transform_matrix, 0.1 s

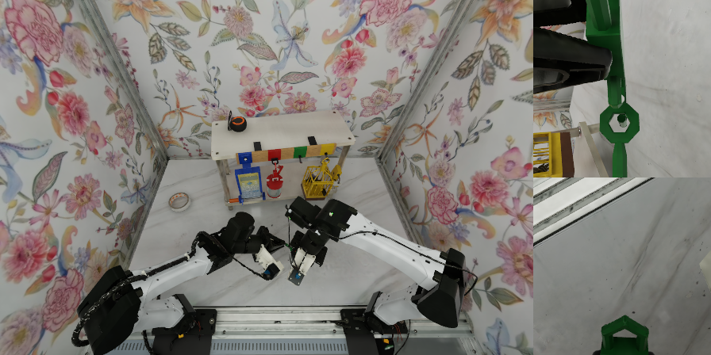R 132 -56 180, -15 29 -95, 49 85 18, 22. L 199 -10 159, 20 -85 -49, -33 41 -85, 7. Camera -110 31 878, 64 1 -77, 0 -100 -1
right matrix: -0.859 0.490 -0.150 0.132 0.435 0.852 0.291 -0.056 0.270 0.184 -0.945 0.180; gripper: 0.022
left matrix: -0.925 -0.325 0.197 0.199 -0.326 0.411 -0.851 -0.010 0.196 -0.852 -0.486 0.159; gripper: 0.007

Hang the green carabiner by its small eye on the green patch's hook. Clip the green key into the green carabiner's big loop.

right matrix: -0.859 0.489 -0.149 0.133 0.435 0.852 0.292 -0.056 0.269 0.186 -0.945 0.179; gripper: 0.000
left matrix: -0.922 -0.327 0.207 0.201 -0.334 0.402 -0.853 -0.015 0.196 -0.855 -0.480 0.156; gripper: 0.000
